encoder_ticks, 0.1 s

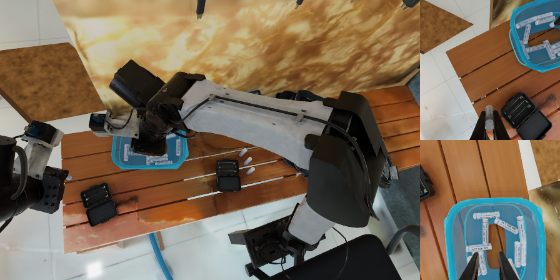R joints 39 109 80 -42 -10 -32, 315 -21 73, 13 33 -93, 95 -31 2, 25. L joints -29 75 45 -29 3 2, 277 145 101, 44 -30 -85, -54 -84 2, 10. Camera 89 -30 615, 32 -26 -91, -32 -93 16
2487,3292,2958,1565,1934,1679,25,1716,2902,2565,1721,2078,2071,10

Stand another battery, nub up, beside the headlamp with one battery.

2487,3298,2955,1562,1931,1680,25,1718,2903,2558,1699,2076,2077,6
